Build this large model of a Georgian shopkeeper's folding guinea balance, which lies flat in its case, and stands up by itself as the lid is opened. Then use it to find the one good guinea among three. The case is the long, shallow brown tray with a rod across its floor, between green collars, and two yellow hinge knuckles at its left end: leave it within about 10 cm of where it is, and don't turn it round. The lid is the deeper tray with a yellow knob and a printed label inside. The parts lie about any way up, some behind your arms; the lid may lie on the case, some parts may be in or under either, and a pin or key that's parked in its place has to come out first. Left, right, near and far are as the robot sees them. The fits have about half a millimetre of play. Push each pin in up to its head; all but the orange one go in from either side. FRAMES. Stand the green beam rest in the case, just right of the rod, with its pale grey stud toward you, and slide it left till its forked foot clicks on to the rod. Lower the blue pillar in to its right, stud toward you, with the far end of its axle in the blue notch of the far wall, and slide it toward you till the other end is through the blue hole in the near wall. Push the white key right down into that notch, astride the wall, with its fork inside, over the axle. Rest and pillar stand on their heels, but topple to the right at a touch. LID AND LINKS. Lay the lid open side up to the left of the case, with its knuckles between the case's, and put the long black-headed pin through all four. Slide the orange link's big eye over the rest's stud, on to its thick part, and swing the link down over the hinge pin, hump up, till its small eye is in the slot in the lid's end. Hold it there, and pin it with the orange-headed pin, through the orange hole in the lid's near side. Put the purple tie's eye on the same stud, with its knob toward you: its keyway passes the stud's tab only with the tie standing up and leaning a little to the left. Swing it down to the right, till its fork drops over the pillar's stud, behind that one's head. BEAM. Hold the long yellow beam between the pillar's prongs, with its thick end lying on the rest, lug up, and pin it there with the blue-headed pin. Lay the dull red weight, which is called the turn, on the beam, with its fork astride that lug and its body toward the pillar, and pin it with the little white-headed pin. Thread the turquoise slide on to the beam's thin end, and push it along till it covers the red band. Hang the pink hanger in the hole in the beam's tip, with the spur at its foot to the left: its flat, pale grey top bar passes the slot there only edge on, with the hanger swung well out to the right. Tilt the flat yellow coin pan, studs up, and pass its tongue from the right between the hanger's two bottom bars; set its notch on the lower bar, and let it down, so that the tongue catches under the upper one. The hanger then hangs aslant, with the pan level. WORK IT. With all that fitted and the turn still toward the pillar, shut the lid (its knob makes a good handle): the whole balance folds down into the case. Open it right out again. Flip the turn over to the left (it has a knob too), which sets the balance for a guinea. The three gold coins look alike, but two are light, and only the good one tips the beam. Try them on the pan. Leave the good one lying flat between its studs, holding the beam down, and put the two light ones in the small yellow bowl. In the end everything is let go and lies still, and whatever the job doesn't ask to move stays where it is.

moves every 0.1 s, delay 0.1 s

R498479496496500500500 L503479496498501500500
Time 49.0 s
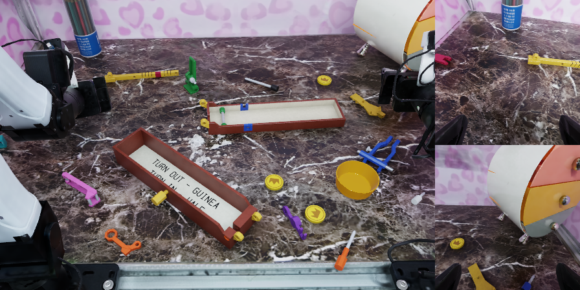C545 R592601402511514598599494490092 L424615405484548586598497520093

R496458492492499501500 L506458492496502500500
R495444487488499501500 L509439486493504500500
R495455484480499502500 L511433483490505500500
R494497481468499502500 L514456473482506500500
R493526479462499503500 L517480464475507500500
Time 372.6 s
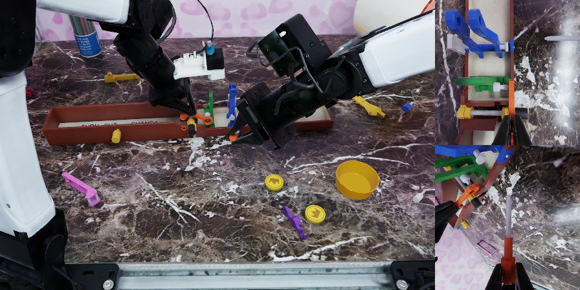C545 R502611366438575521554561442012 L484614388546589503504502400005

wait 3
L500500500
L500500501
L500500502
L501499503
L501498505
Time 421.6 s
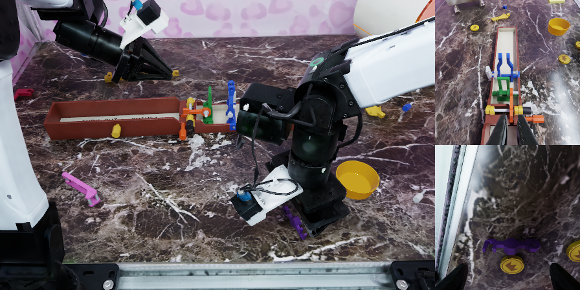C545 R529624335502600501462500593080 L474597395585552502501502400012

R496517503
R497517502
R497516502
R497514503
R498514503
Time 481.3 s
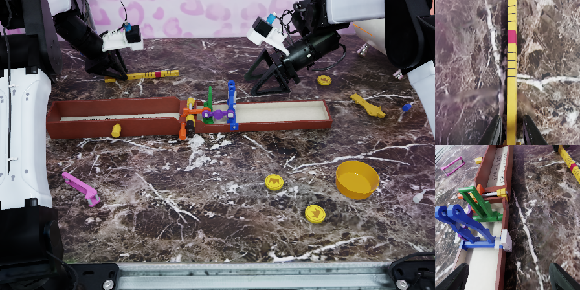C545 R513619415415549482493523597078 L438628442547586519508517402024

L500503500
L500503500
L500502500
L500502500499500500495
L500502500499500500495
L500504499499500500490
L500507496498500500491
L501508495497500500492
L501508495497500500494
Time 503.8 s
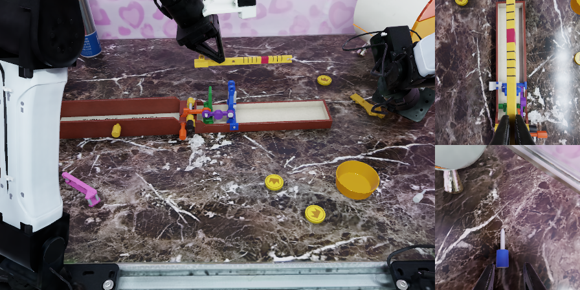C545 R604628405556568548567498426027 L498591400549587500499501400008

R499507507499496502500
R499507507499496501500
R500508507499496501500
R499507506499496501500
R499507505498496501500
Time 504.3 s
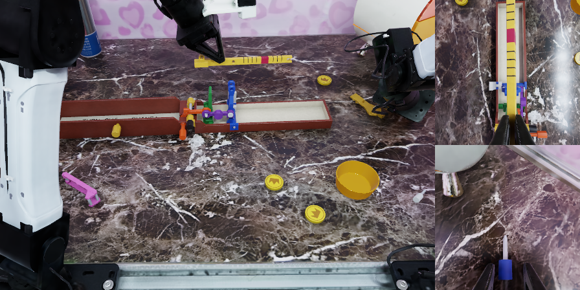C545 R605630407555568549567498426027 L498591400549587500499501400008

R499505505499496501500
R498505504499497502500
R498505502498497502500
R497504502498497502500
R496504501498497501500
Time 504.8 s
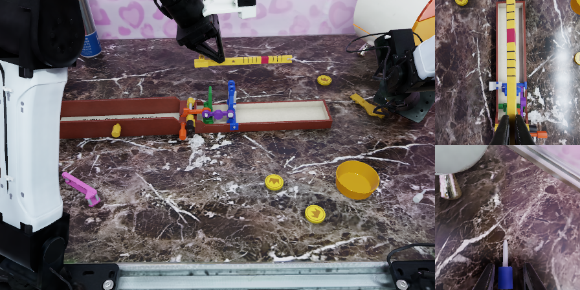C545 R606630408555567549567499426027 L498591400549587500499501400008

R496504501498497501500
R496505500498497501500
R497504500498497501500
R497503500498497501500
R498502500
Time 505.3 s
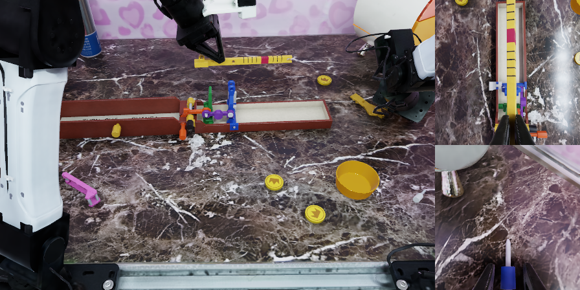C545 R605631408553569550569499428027 L498591400549587500499501400008

hold
hold
R500501499500500500495
R500501499500500500495
R500501498500500500490
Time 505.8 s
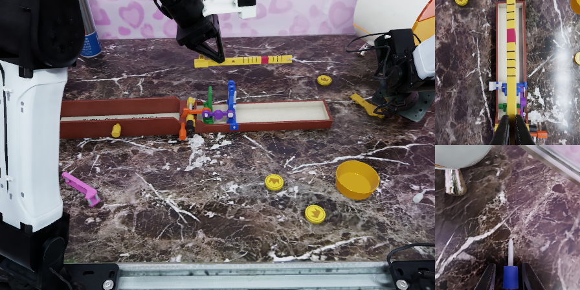C545 R605631408553569550570499429023 L498591400549587500499501400008

R501501498499501500490
R501501498499501500490
R501501498499501500493
R501501498499501500494
R501501498499501500495
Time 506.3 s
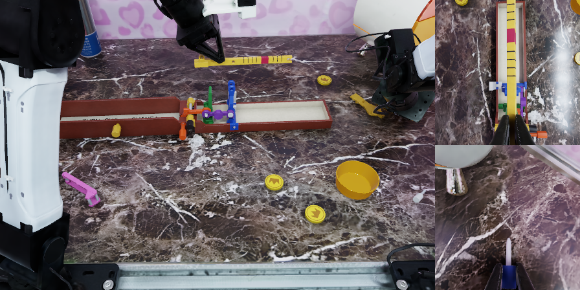C545 R604631409552569550570499429012 L498591400549587500499501400008

R501501498499501500495
R501501498499501499505
R501501498
R501501498
R501501498
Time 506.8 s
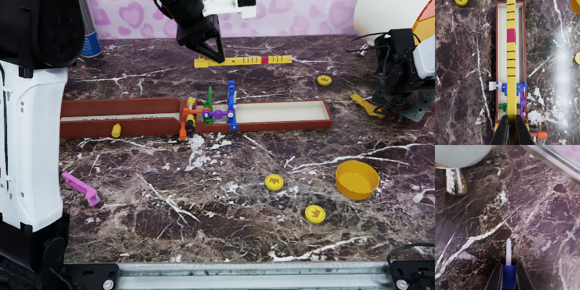C545 R604631408552569550570499429012 L498591400549587500499501400008

R501501498
hold
hold
R501501499500500500514
R500501499500500500508
hold
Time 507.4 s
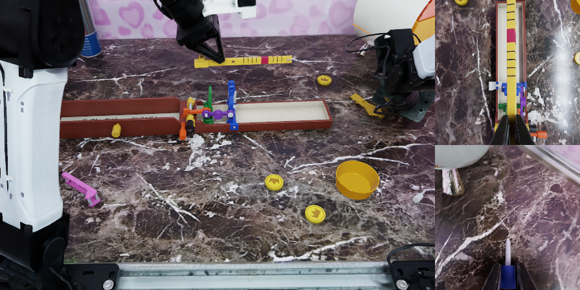C545 R605631408554569549569497428022 L498591400549587500499501400008

hold
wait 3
R500502501
R501503502
R500503502
R500503501
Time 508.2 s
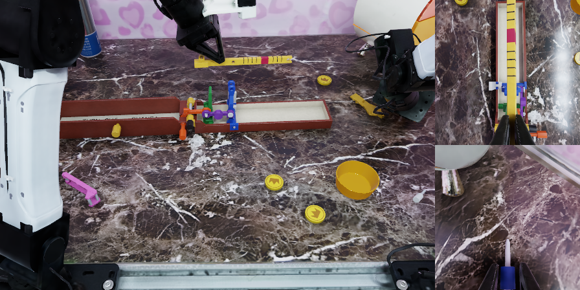C545 R605631408554568549569498428020 L498591400549587500499501400008

R500503501500499501495
R500503500499499501495
R500503500499499501491
R500502499499499501492
R501502498498499500494
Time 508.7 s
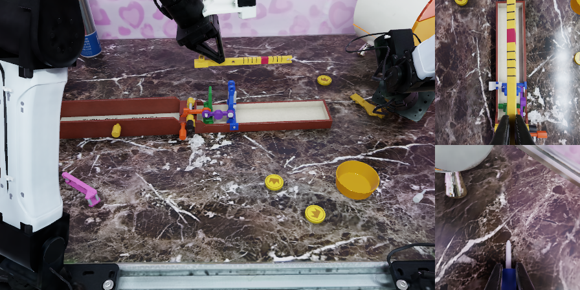C545 R605631409553568551569499428012 L498591400549587500499501400008

R501502498498500500494
R500502498498500500495
R500502498498500500505
R500502498
R500502498
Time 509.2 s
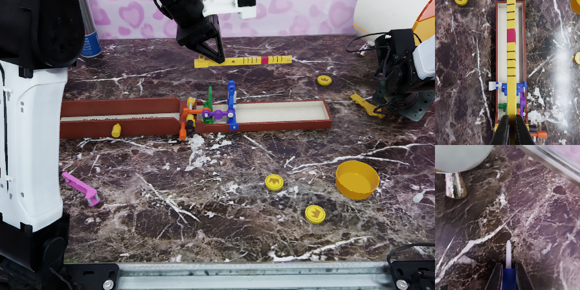C545 R605631409553568551569500428012 L498591400549587500499501400008

hold
hold
hold
hold
hold
hold
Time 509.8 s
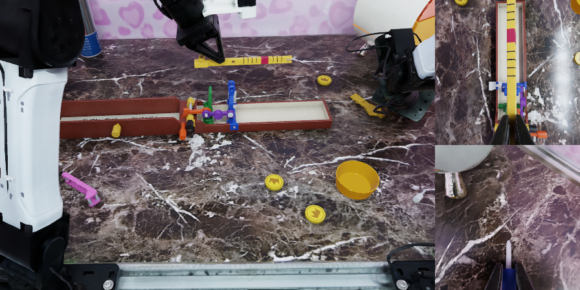C545 R605631409553568550569499428012 L498591400549587500499501400008

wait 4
R498488498 L500513500
R496475498500499500500 L499527501
R493461494 L500524502
R490448493 L502508506504499498500
R489443499507500500500 L504495511506499497500
R478443502511499502500 L503493509505500498500
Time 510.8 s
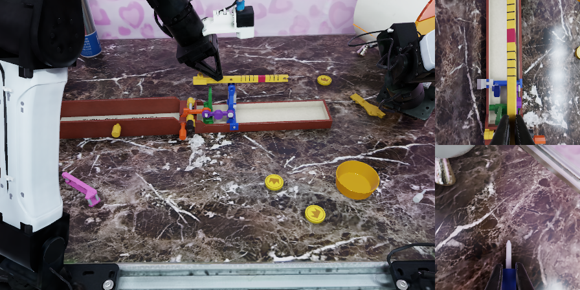C545 R604626403552573543570491429012 L498600398548588497499497400008

R471449499512498503500 L502492507504500498500
R462458497513496506500 L501493506504500498500
R457464499515495509500 L501493505504499498500
R461471501515495510500 L501493504503499499500
R459477501515494512500 L500494502
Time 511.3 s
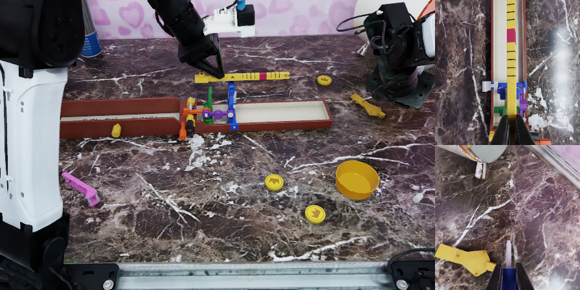C545 R591617399544575549576498435012 L498600399549587500499500400008

R456478503516494514500 L499494500
R455476505516493514500 L499495500
R451474507518493516500 L499495500
R450473508519492517500 L499495500
R452473508519493517500 L499497500
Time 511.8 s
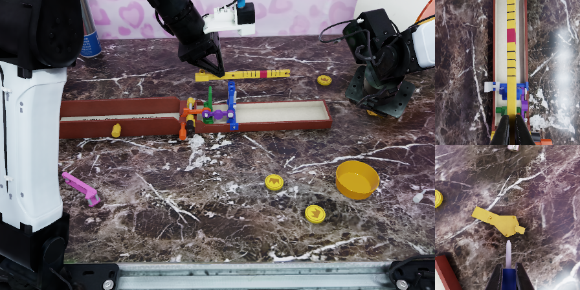C545 R575618395530578556582509444012 L498598399549587500499501400008

R450471509519493518500
R448469510519492519500
R449469510519493519500
R447469509519492520500
R446469509519492520500
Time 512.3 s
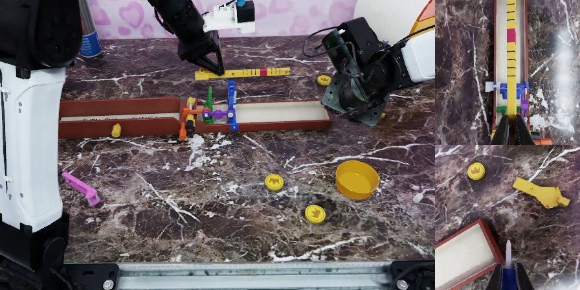C545 R559619392512577562586523455012 L498598399549587501500501400008

R447468509519493520500
R446466509519492521500
R444466509518492522500
R447467508517493522500
R444467508517492522500
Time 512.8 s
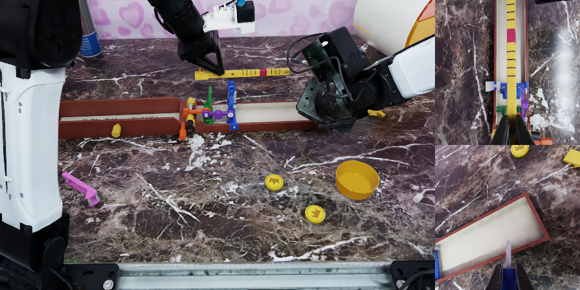C545 R542617391493572569586539468012 L498598399549587501500501400008

R443470506516492522500
R446470505516492521500
R444468505516492523500
R445466505516492523500
R446465505515492523500
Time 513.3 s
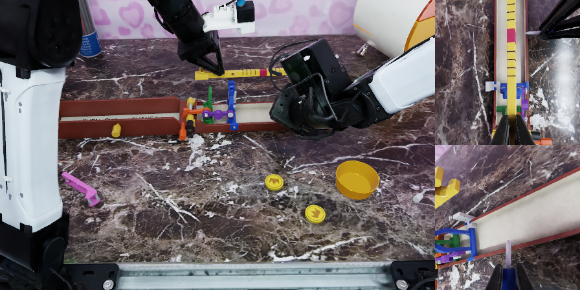C545 R525618389475566571583552481012 L498598399549587501500501400008

R458464506514494520500
R462463507513495519500
R465463507513496519500
R465464505512496518500
R466464505512496518500
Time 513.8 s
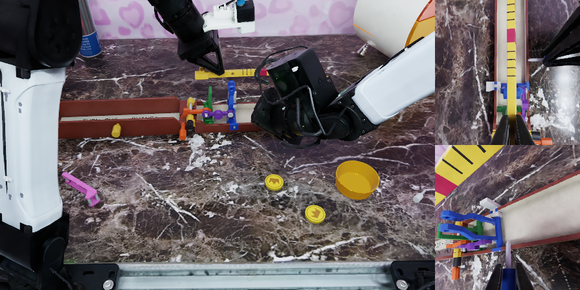C545 R515618388464561571579560489012 L498598400549587501500501400008

R470462506512497517500
R472462507512497516500
R473462506511498516500
R473462506511498516500
R473461506511498516500
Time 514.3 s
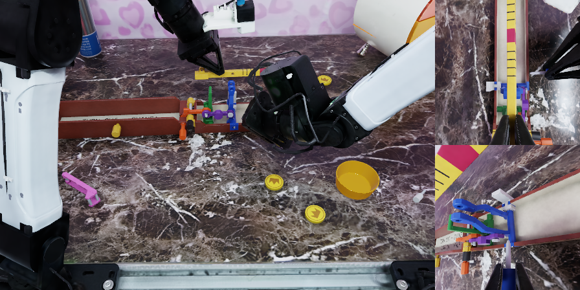C545 R511619387459558571577564493012 L498598400549587501500501400008

R475461507511498515500
R478460508511499515500
R480460508510499514500
R481460508510500514500
R482461508510500513500
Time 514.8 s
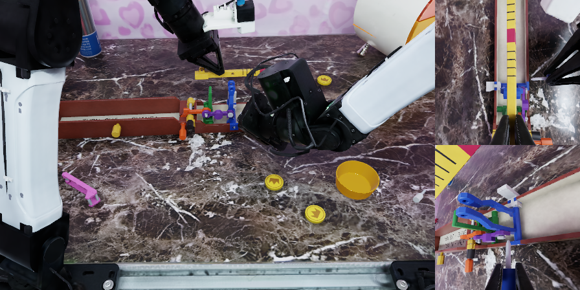C545 R509619387457557570576565494012 L498598400549587501500501400008

R482461508510500513500
R484463508509500513500
R489468508508501511500
R493475506506501508500
R496481504505501506500
